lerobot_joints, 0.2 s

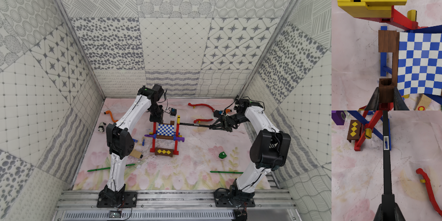R joints -9 103 88 -76 -45 -94, 347 -239 166, 9 70 -71, 99 -12 1, 16. L joints -26 123 127 -86 13 69, 380 83 182, 3 -27 -96, -99 10 -6, 20. Camera -118 57 881, 64 -1 -77, 0 -100 0
{"right_j1.pos": -8.9, "right_j2.pos": 103.1, "right_j3.pos": 87.6, "right_j4.pos": -75.5, "right_j5.pos": -45.3, "right_j6.pos": -93.8, "right_grip.pos": 17, "left_j1.pos": -26.2, "left_j2.pos": 123.1, "left_j3.pos": 127.5, "left_j4.pos": -85.8, "left_j5.pos": 12.6, "left_j6.pos": 68.6, "left_grip.pos": 22}

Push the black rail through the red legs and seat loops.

{"right_j1.pos": -8.1, "right_j2.pos": 102.7, "right_j3.pos": 87.2, "right_j4.pos": -74.6, "right_j5.pos": -45.2, "right_j6.pos": -92.7, "right_grip.pos": 0, "left_j1.pos": -26.3, "left_j2.pos": 123.5, "left_j3.pos": 127.5, "left_j4.pos": -85.4, "left_j5.pos": 12.3, "left_j6.pos": 68.5, "left_grip.pos": 0}
